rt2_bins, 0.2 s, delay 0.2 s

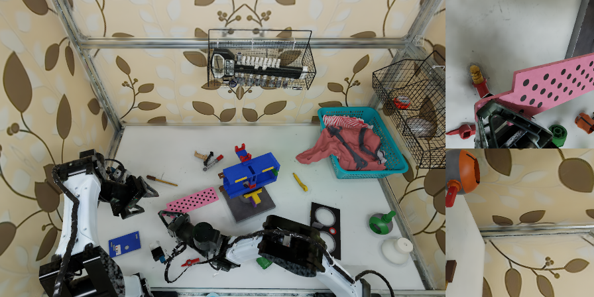R 233 262 125, 56 83 1, 3 -4 100, 4. L 240 292 201, 21 -53 -82, 47 -68 56, 64. Camera -120 54 893, 63 2 -78, 1 -100 -2

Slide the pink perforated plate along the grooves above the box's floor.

0 128 128 128 129 128 128 255 141 109 123 107 166 144 83
